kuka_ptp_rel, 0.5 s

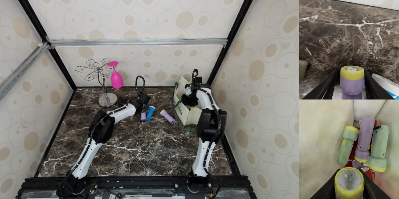R joints -7 120 105 -59 -15 -5, 471 -313 118, 30 23 -92, 5 -97 -22, 43. L joints -39 143 115 -27 -17 -37, 511 -21 20, 60 -8 -79, 4 -99 13, 61. Camera -120 -59 878, 64 -2 -77, -1 -100 1

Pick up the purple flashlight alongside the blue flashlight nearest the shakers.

R: PTP_REL {A1 0.02, A2 1.52, A3 -0.69, A4 0.67, A5 -1.13, A6 -0.17}
R: GRIP(29.1)
L: PTP_REL {A1 0.12, A2 0.11, A3 0.23, A4 -0.22, A5 0.20, A6 0.20}
L: GRIP(60.2)
